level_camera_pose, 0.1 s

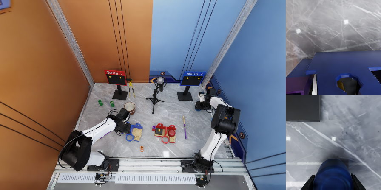R 481 860 555, 1 93 36, 100 -1 -1, 52. L -139 854 353, 12 98 18, 98 -8 -20, 63. Camera 892, 0 78 63, 100 1 0
R620715389501593536600499499052 L465714338512598518598492480063

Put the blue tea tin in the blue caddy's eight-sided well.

R619707385501594534600500499045 L463708335510598515598493480062
